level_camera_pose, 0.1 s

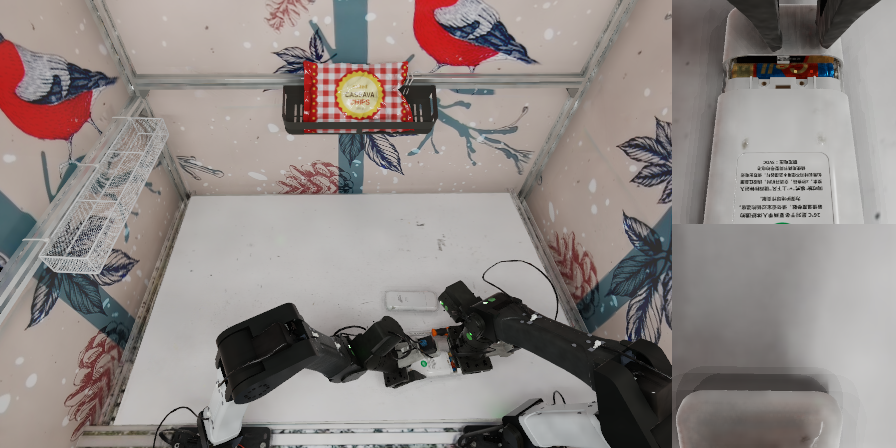R 293 854 294, 2 100 -1, 13 -1 -99, 16. L 195 866 291, 79 60 8, 9 2 -100, 54. Camera 885, 0 77 64, 100 0 0
R573714324502600499513499401016 L549716323579560508509502400054

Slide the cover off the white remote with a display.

R571713325499600500510500401016 L549716323579560508509502400042
